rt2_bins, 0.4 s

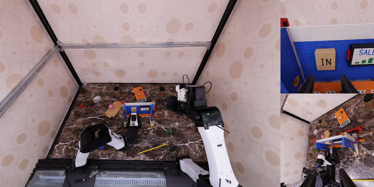R 245 -191 367, 59 55 -59, 2 -74 -67, 38. L 306 -12 134, 100 2 -1, 2 -100 -4, 47. Camera -121 -72 885, 64 2 -77, 2 -100 -1

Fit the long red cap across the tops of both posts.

0 156 130 120 133 163 109 151 104 150 134 134 137 114 128
